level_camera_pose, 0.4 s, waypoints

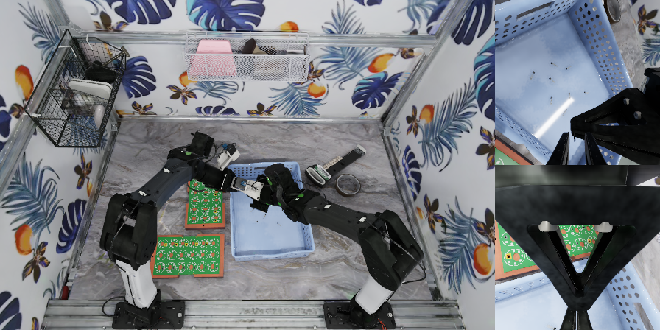R 11 851 458, -66 60 44, 30 -33 90, 2. L -14 837 464, 74 67 1, 60 -66 -45, 15. Camera 981, 2 84 55, 100 -2 0
R503713365434560544530467590002 L496709366574567501560434455015

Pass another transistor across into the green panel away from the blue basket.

R503713365433559545530466589000 L497710366574567500560434455016
